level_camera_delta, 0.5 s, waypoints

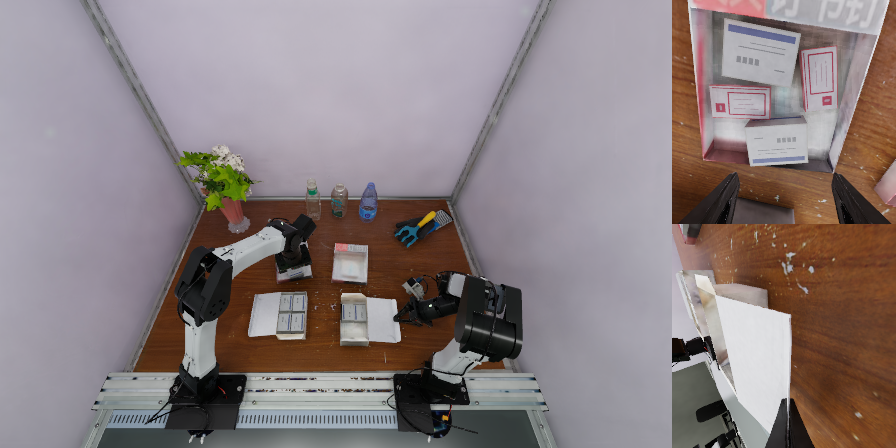R 194 838 307, -76 64 -1, 64 76 -2, 1. L -143 817 485, -4 98 19, 95 -3 32, 64. Camera 889, 0 77 64, 100 0 0

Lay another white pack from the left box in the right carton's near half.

R500500500500500500499 L491512502499495500501
